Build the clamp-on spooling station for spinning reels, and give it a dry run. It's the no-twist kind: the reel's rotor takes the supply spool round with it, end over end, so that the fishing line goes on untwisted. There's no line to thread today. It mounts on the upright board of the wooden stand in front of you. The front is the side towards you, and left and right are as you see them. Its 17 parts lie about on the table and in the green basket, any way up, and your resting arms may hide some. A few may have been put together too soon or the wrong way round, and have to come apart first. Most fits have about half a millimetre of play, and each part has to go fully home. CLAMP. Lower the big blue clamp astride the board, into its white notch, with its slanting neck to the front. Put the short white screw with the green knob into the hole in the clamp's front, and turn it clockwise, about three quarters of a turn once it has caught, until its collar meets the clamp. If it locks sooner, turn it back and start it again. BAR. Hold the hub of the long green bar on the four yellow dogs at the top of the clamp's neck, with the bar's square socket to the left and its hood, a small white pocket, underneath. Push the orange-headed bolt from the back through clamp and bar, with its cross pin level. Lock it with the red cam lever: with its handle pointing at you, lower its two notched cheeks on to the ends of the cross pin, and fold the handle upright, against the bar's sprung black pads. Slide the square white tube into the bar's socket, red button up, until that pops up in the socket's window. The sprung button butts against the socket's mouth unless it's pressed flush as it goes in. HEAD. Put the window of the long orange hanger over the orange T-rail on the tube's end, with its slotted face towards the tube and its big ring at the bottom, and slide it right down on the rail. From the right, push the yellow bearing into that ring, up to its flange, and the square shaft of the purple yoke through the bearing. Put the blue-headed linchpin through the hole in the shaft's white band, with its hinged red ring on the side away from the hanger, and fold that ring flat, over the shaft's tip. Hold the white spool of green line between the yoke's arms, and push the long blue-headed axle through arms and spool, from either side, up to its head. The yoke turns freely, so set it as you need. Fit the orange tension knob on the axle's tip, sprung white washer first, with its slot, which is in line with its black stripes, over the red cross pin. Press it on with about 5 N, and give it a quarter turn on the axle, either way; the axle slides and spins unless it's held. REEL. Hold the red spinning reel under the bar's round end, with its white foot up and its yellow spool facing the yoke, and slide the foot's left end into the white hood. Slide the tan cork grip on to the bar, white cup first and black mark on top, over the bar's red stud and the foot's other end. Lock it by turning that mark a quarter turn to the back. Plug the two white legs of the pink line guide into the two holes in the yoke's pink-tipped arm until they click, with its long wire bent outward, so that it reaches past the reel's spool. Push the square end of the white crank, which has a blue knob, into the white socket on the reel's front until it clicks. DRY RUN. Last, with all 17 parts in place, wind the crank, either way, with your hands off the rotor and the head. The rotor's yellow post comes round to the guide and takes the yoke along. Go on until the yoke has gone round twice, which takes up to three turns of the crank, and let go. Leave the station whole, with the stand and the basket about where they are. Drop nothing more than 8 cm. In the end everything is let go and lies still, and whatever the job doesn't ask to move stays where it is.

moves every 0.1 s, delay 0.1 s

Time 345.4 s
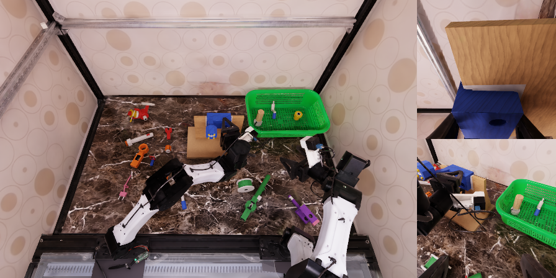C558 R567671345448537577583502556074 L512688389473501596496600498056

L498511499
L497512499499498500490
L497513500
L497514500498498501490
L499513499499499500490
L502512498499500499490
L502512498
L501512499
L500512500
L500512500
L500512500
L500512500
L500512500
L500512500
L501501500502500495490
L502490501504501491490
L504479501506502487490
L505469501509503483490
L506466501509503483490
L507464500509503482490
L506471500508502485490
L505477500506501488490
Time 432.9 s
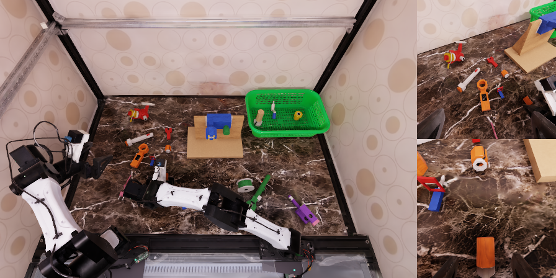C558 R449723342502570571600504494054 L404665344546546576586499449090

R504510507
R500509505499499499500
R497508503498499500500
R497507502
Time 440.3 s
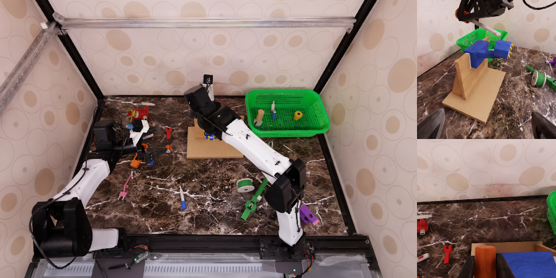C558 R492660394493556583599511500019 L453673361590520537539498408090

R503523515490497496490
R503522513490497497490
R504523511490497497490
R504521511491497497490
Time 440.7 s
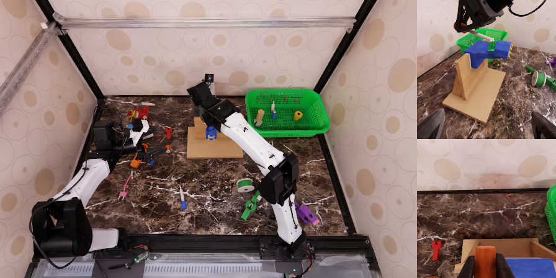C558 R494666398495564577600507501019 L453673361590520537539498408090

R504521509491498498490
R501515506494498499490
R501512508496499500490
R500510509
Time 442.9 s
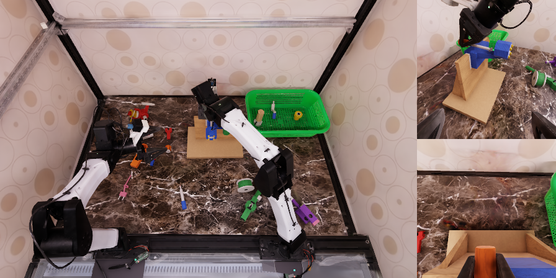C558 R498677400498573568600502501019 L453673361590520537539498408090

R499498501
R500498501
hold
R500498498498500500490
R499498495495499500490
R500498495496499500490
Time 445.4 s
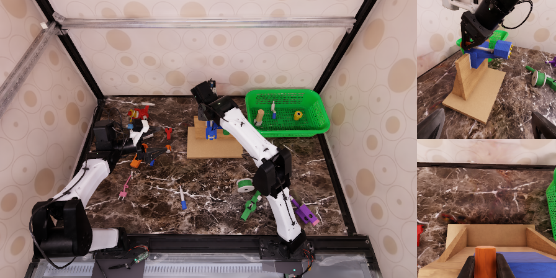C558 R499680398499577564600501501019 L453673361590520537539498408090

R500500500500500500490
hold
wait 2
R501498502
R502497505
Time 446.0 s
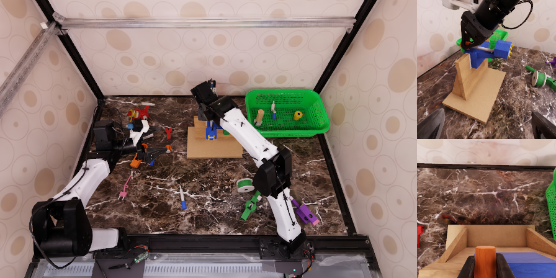C558 R499679398499577564600501501019 L453673361590520537539498408090

R500494504
R498490501501498500490
R498491497
R498493494501499500490
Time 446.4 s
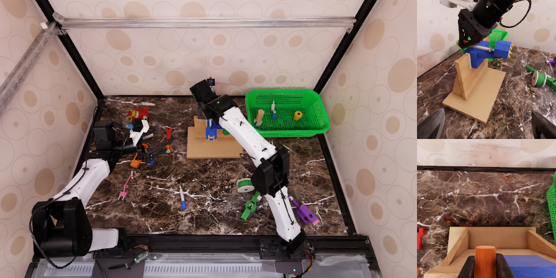C558 R498678399498576565600501501019 L453673361590520537539498408090

R499493495
R501493497
R501493497
R501493497
R501493497
R501493497
R501493497
R501493497
R501493497
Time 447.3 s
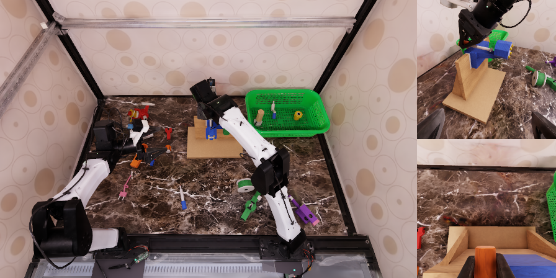C558 R498679399499577564600501501019 L453673361590520537539498408090

R500491497
R500491498
R500493499
R500496500
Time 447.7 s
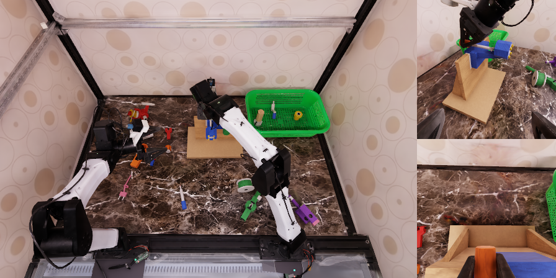C558 R498677398498576565600501501019 L453673361590520537539498408090

hold
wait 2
R499501501501500501490
R497502501
R498502500
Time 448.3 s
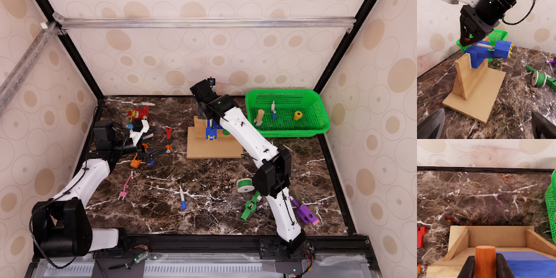C558 R498677398498576565600501501019 L453673361590520537539498408090

R498499499
R500498497
R501496496
R501494498
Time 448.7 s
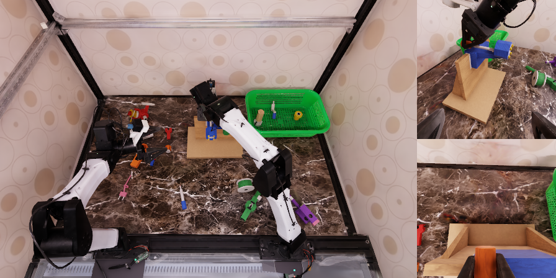C558 R498678397498576565600501502019 L453673361590520537539498408090

R500495499
R499497499
hold
hold
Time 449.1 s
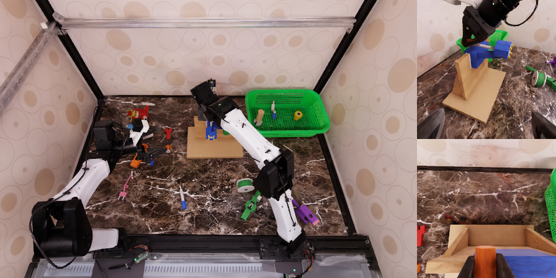C558 R498677397498575566600501501019 L453673361590520537539498408090

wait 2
R499499497
R499500494
R499500494
R499501493
R499502493
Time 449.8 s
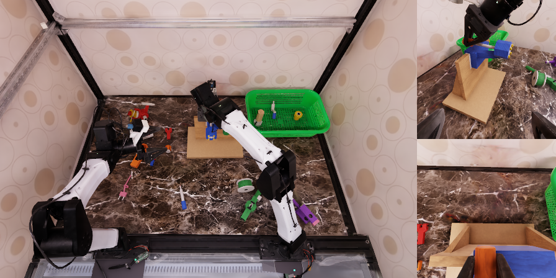C558 R498676395497575566600502502020 L453673361590520537539498408090

R500501493
R500501493
R500501494
R500501494
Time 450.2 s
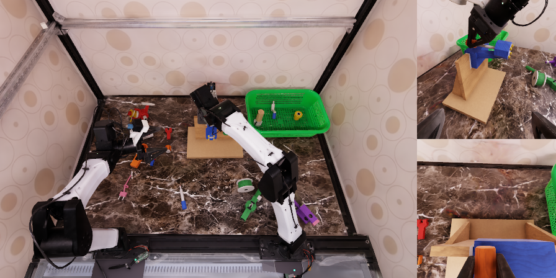C558 R498677392497576565600502503020 L453673361590520537539498408090

R500501494
R500500494500501500490
R501500495
R501501497
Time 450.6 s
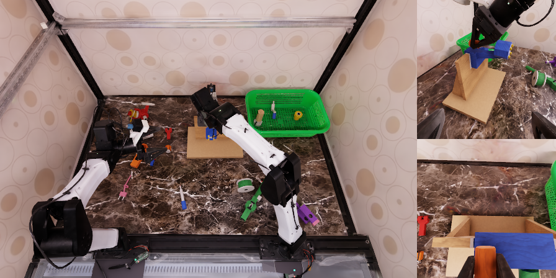C558 R498677390497576565600502503020 L453673361590520537539498408090

R501500498
hold
hold
hold
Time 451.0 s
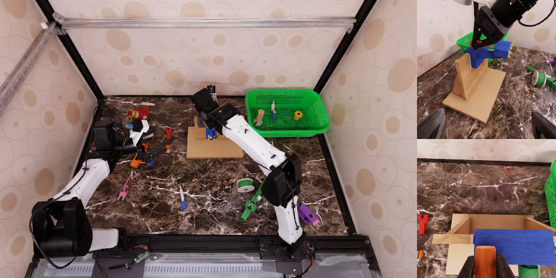C558 R498677389497576565600502503020 L453673361590520537539498408090

R501500501500501500535
R501500500500501500535
R502500498499501499528
R503501496
R503496491498500498500
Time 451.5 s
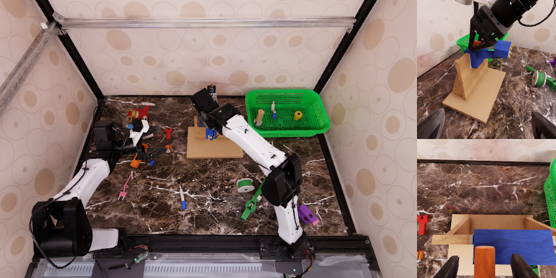C558 R498677389498576565600502502053 L453673361590520537539498408090

R503490487
R502484485499499499500
R500477486501499501500
R500479488
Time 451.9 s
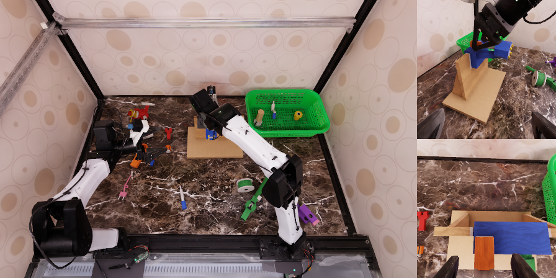C558 R498674386498576565600501503053 L453673361590520537539498408090

R500483490
R501491493
R501497496
R501498498
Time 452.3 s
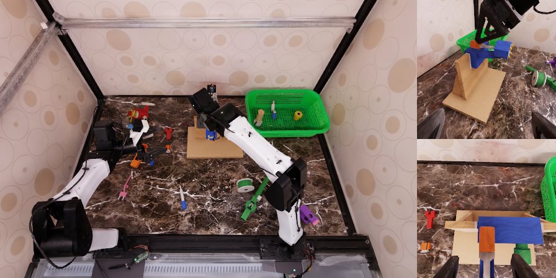C558 R498670384496575566600502503053 L453673361590520537539498408090

R501498499
R501498499
R501498499
R501498499
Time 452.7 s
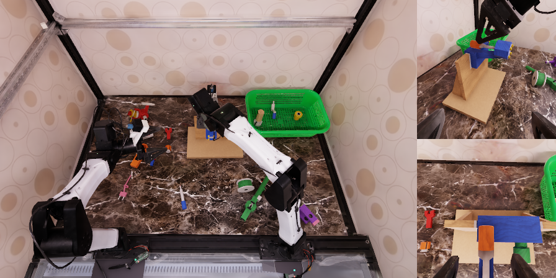C558 R498670383497575566600502503053 L453673361590520537539498408090

hold
hold
hold
hold
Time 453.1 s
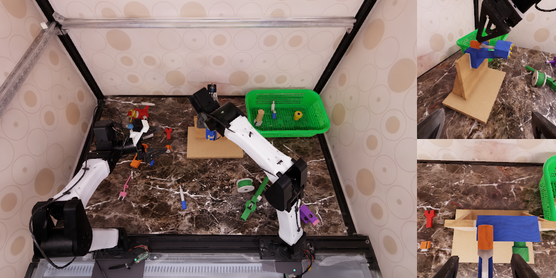C558 R498669383497576565600502502053 L453673361590520537539498408090

hold
R512499496498493500500 L505507498496495503486
R524498491497486500500 L510515496492490507487
R534494484496483501500 L513520493489487510493
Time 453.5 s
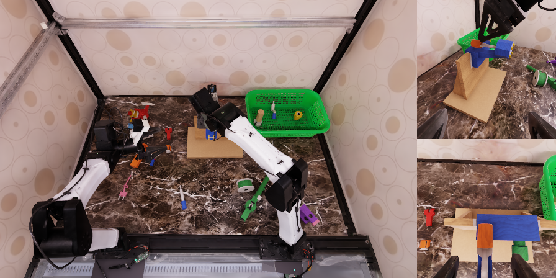C558 R500670382496576564600501505053 L454674361589522539540498408081

R538488484497484502500 L511522492488485511500
R526488488498485503500 L506520495489486509500
R522496485496485502500 L509522492488487509500
R523503482494485500500 L515523487488488509500
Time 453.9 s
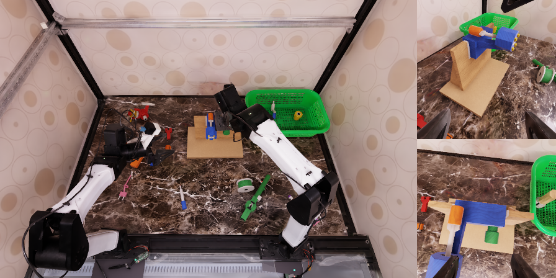C558 R513664377488577562599503515053 L459678359583534545549495413077

R529505479493485499500 L520522482489489510500
R520504483494488500500 L511516487492491507500
R521501482495487501500 L509515489492490507500
R523501480494486501500 L511517488491489508500
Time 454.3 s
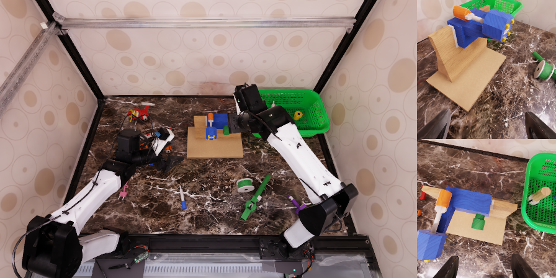C558 R523661372483579559597504523053 L467683354577545545554492416077

R530502477493485501500 L519518483491490509500
R533494480496485502500 L521516483491490509500
R529489482498484504500 L519514487492488509500
R526486485500484504500 L519511489492487509500
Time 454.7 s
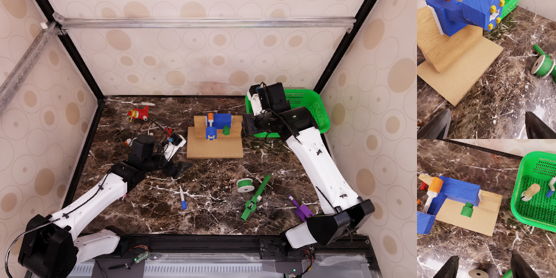C558 R535656368478579557595505530053 L475687348571555544558490419077

R514493489499486504500 L511505496495488506500
R515494490502486504500 L513507495494488507500
R520494490504486506500 L516512490492488508500
R527494489505486506500 L524514484491490510500
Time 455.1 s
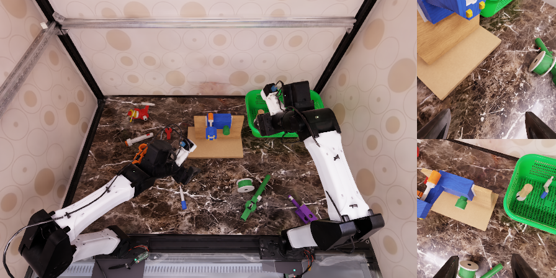C558 R544652365471578556593507537053 L482690343563563545564490424077

R531497487509487505500 L525516482491490510500
R526500485512486505500 L523517484491488511500
R526501485514486505500 L523517483491488512500
R523503485516487505500 L522516483491488512500
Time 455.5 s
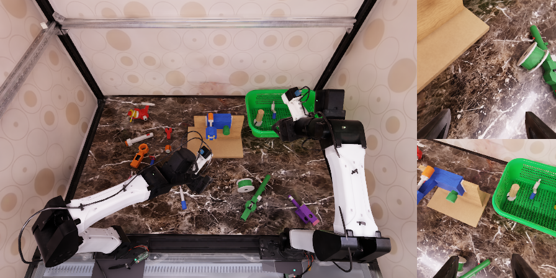C558 R558651360467572561591507541053 L494695335555574539567490426077

R519509483516488505500 L520515483491489512500
R516516480514488504500 L518516484491489512500
R509512485512489504500 L511514488493490510500
R513510489511491504500 L514514487494490510500
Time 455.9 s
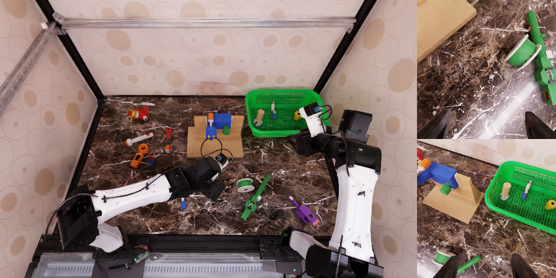C558 R569654353464564568590505543053 L504699329544583534571490431077

R517513489510494505500 L518514485494491511500
R523517488509496505500 L525513483494492511500
R518516488508496505500 L527514482494492511500
R511512490508495505500 L525515484494492512500
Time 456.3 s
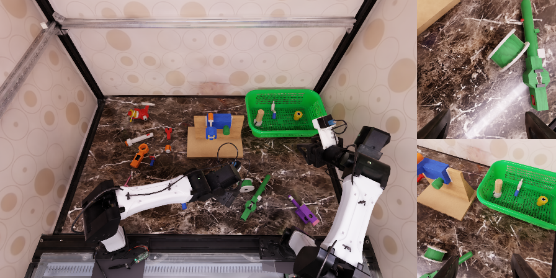C558 R578659348465559573591503541053 L514703323536589530575492434077

R504508493507494505500 L516512489495492510500
R501507494506493506500 L512512490496493510500
R499508494506493506500 L509512489496493510500
R501510494505494507500 L512512490496493509500
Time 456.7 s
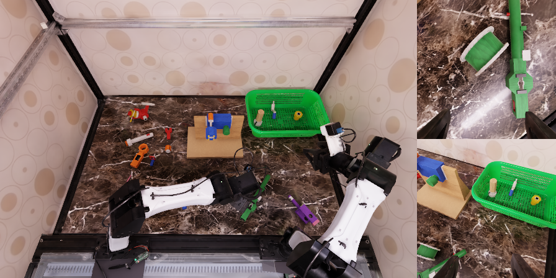C558 R583661345465555576591501541053 L524706319528592526578494437077

R501512493504494508500 L511513488496494509500
R502510494505494508500 L506513489496494509500
R502510494505494508500 L504511491496495509500
R502511494505495509500 L502511491496495509500
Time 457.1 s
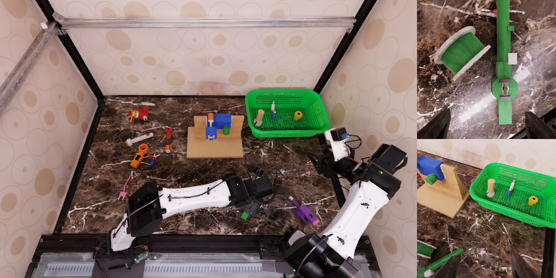C558 R587663343464552578591500542053 L532708315523595522580495441077

R503511494505496509500 L501511490496496508500
R503507496505496507500 L501511490496496507500
R502504497505496506500 L501511491496497507500
R500502498504496506500 L501509493497497506500
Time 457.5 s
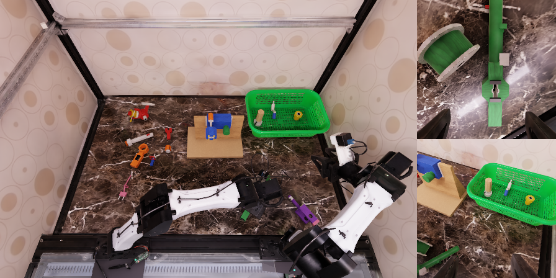C558 R590664341465550579591499541053 L535709313519596520582496442077

R498500499504497506500 L497508495498498505500
R496500500503497507500 L495510495498498505500
R495499501503497507500 L497511496499498505500
R495499501503497507500 L500512496499498505500
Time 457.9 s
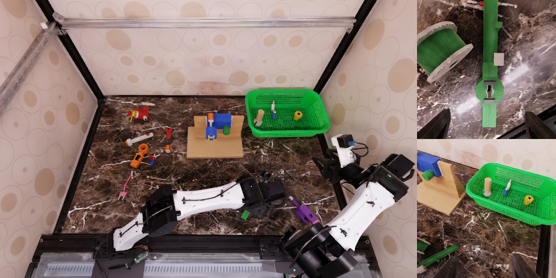C558 R591665341464549579591498542053 L536710312518597519582496443077

R495499501503497507500 L500513496499498505500
R496499501503497507500 L497511497499498504500
R496500501503498506500 L494508498499498504500
R497500501502499505500 L494506498500498504500
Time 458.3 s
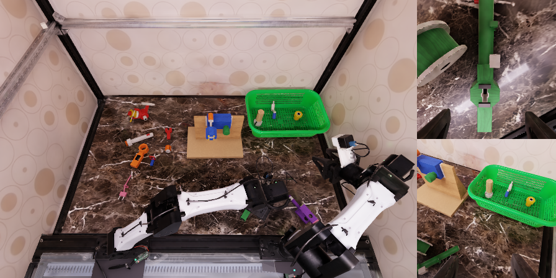C558 R591664341462547579590500543053 L538712312517597518582496444077

R497500500501499503500 L494506499500499504500
R498501500 L494506499500499503500
R499503499 L494506499500499503500
R500503499 L495506499500499503500
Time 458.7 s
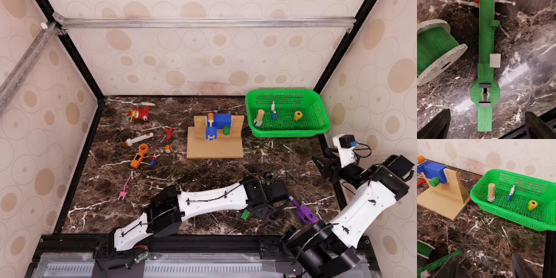C558 R590664341460545580590501544053 L538712312516597518583496444077

R500503500 L495506499500499503500
L496506499
L497504500
L498502501
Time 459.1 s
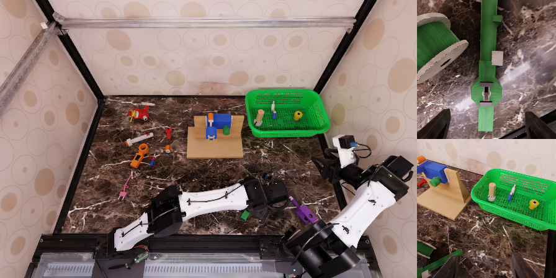C558 R590664341459545580590502544053 L537713311514597517583498444077

L498501501
L498501501
hold
hold
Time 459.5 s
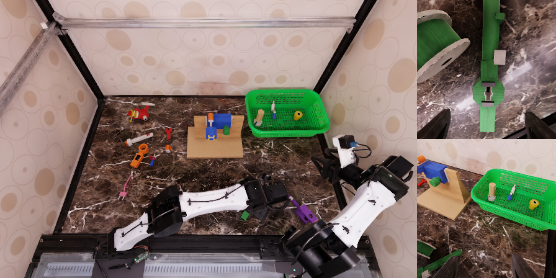C558 R590664341459545580590502544053 L537714311513598518583499445077

L501498501
L501498501
L501498501
L501498501
L501498500
L501498500
L501498500
L501498500
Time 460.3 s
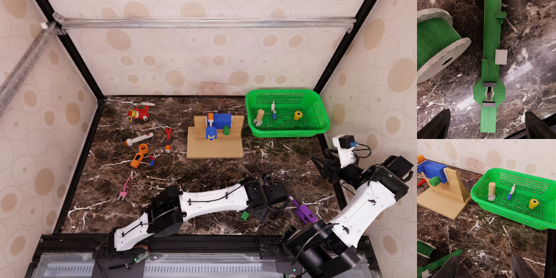C558 R590664341460545580590503544053 L536714311513598518583499445077

L501498500
L501498500
L504507502500501499500
L506514504501501498500
L506516504
L505518503
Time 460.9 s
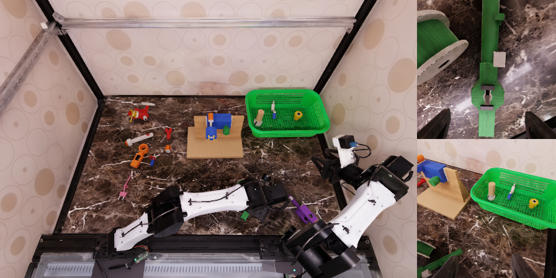C558 R590664341460545580590503544053 L537716311514597518583498445077

L505517504
L503517504
L501517504500502501500
L500516505
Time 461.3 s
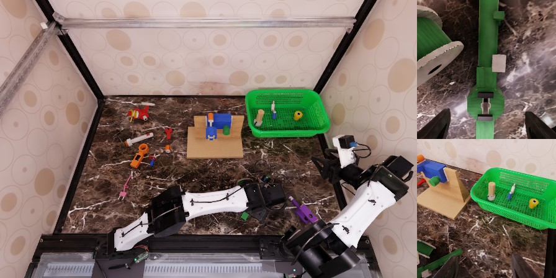C558 R590664341460545580590503544053 L538719312516597519583497445077

L500517505
L499518506499501503500
L500517505
L502515503499500502500
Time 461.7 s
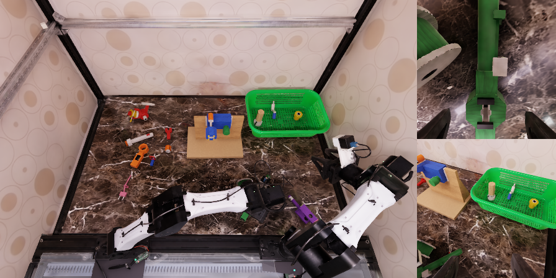C558 R590664341460545580590503544053 L538722312515597519583498444077

L503510502
L504506503
L504504502
L503504502
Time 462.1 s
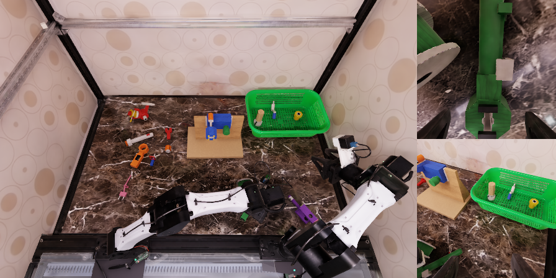C558 R590664341460545580590503544053 L538724312514597518583498444077

L503504502
L503504502
L503504502
L502502502
hold
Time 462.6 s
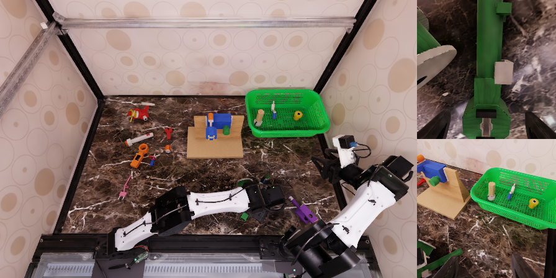C558 R590664341460545580590503544053 L538725312514597518583499444077

hold
hold
hold
hold
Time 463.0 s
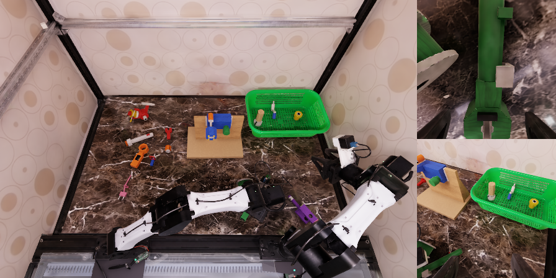C558 R590664341460545580590503544053 L538725313514597518583498444077

L500500499500500500460
L500500499500500500460
L500500499500500500460
L500500499500500500460
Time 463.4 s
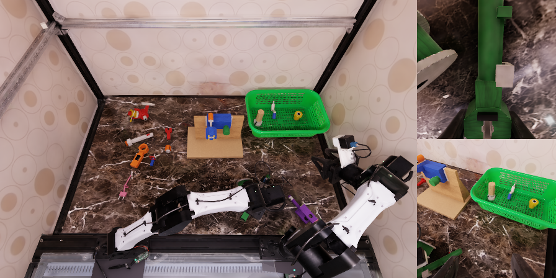C558 R590664341460545580590503544053 L539725313514597518583498444042

L500500499500500500460
L500500499500500500460
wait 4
L498490498
L496481497500500502490
L496476497
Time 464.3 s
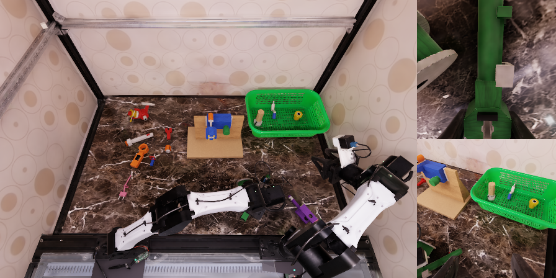C558 R590664341460545580590503544053 L538725313514597518583499444042

L496474498
L497475502504502500490
L497473506507503500490
L496468511511506498490
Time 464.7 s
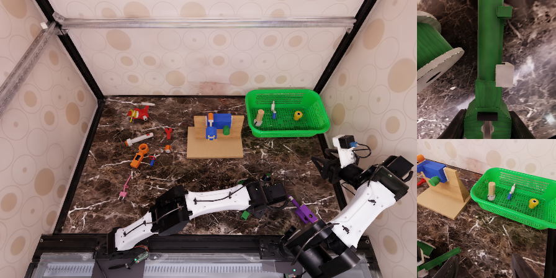C558 R590664341460545580590503544053 L538720313512598518583500444042

L496463515513507496490
L493458517515508495490
L493454520516508494490
L493454521518508494490
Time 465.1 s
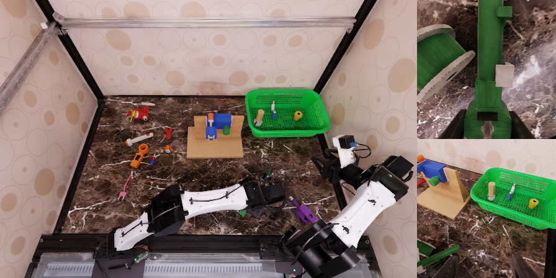C558 R590664341460545580590503544053 L535715316514596526578506438042

L493456521518508494490
L491457522519509495490
L491457522520509495490
L491456524521509494490
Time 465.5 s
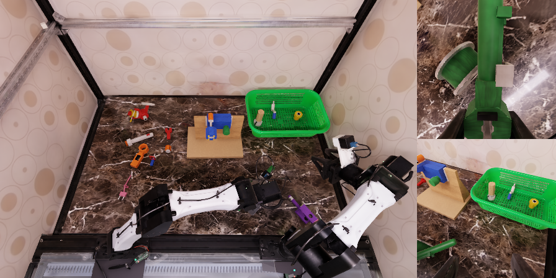C558 R590664341460545580590503544053 L533709319518592535573512432042

L491456525521509494490
L492456527522509494490
L494457528522509494490
L497459528523510494490
